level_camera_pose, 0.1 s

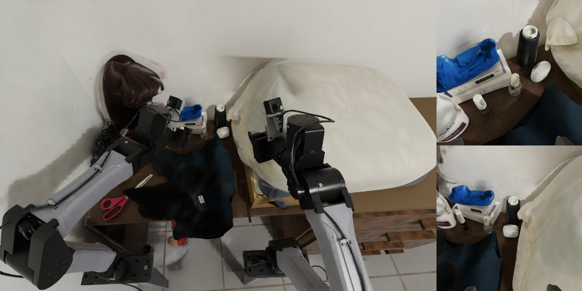R 117 502 376, -31 47 83, 94 0 35, 49. L -115 611 471, 32 57 76, 92 0 -39, 66. Camera 849, 1 83 55, 100 -1 0
R529626344469547583594500535049 L471653368532557576592500461066

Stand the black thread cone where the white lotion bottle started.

done
